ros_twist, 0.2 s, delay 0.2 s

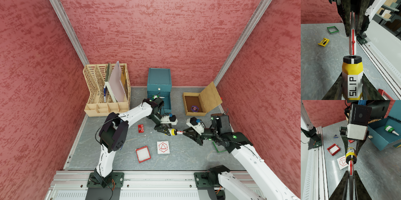R 204 -143 193, 29 79 -55, 91 -40 -9, 13. L 233 -67 138, -51 -69 -52, -86 47 21, 38. Camera -47 59 799, 63 -1 -78, 0 -100 1

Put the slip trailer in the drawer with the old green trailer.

right_twist: {linear: {x: 0.006, y: 0.004, z: -0.004}, angular: {x: 0.00, y: 0.00, z: 0.00}}
right_gripper: {position: 0.000}
left_twist: {linear: {x: 0.000, y: 0.000, z: 0.000}, angular: {x: 0.00, y: 0.00, z: 0.00}}
left_gripper: {position: 0.000}
